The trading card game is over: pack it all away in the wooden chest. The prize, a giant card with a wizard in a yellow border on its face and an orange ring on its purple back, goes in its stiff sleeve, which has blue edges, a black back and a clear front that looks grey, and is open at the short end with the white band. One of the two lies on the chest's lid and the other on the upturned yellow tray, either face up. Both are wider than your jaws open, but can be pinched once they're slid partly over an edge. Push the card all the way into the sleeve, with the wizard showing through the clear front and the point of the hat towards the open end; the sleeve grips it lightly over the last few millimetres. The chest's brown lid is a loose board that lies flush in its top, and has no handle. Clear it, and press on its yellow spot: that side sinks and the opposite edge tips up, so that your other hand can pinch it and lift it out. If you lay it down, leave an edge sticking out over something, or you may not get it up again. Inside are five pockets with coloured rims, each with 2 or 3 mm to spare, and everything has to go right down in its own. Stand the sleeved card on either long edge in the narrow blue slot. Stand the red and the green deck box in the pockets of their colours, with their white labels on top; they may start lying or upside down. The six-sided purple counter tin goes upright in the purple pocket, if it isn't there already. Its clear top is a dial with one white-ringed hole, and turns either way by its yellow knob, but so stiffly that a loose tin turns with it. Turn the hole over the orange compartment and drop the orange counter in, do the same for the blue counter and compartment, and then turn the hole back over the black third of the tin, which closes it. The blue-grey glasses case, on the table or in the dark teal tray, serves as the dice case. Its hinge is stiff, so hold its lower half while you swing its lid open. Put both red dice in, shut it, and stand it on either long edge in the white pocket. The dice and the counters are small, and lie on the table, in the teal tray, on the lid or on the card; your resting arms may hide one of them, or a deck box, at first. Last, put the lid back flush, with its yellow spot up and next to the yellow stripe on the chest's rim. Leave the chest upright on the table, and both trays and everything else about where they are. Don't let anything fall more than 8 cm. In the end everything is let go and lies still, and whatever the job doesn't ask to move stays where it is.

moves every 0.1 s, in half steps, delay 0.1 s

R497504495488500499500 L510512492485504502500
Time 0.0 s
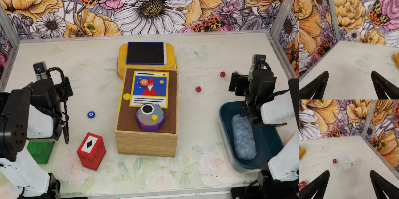C553 R585678414519531593598496481092 L412673404466523591594501534092

R495508488478500497500 L520522486468508506500
R484468490474496496500 L549498492455524514500
R472418497477492494500 L578468503450540520500
R452380494480484491500 L603450517450556527500
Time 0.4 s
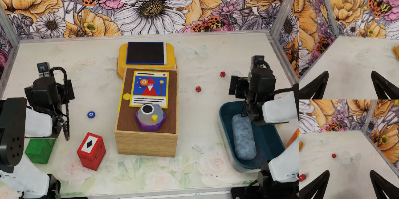C553 R584675412518541589598493484092 L417671403472535589596510526092

R439382481476478490500 L615460516445564530500
R426408457467468485500 L620488507441570531460
R417424442459462482500 L618498496441572531460
R406434431456452479500 L616504488443574529474
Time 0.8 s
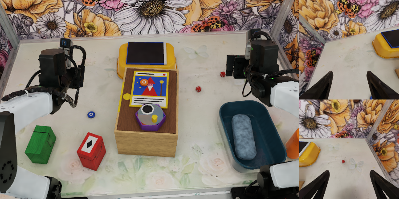C553 R574655412509544589599488496092 L433661408492548587597523496064

R398436423456444477500 L616510481445576530493
R391448415457438475500 L616510471448580526500
R387458408455432474500 L614508462449582522500
R383474407455428472500 L612504456452580517500
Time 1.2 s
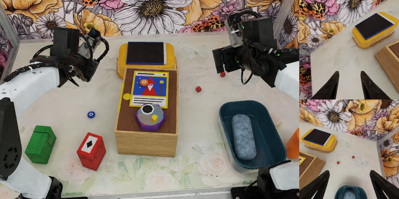C553 R556642404489559580594480527092 L451659409514568572584530455048

R383490407453426472500 L609502451455580514500
R386506402451424471500 L602502445460576511500
R390508396453424472500 L595502443463572507500
R397508390457424473500 L584500445466564504500
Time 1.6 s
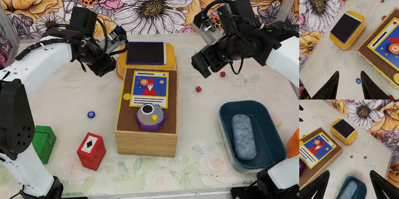C553 R536638393471575559574478564092 L468657406532580550559524423048

R403508385461426476500 L575498447468558502500
R415514386464430479500 L564498448473552500500
R422516390466436481500 L558498448474546498500
R432524401471444485500 L551500451476542496500
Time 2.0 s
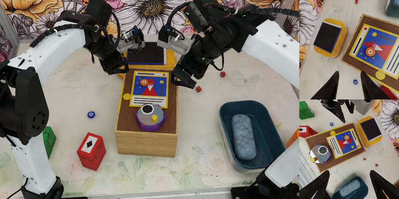C553 R516639377462588529539486591092 L480656402542586528533514407048

R435528412476448488500 L548498454478538497500
R443544422480458491500 L544498455481534495500
R447556433483464492500 L539496458481530495500
R465558450487476493500 L534496461483526496500
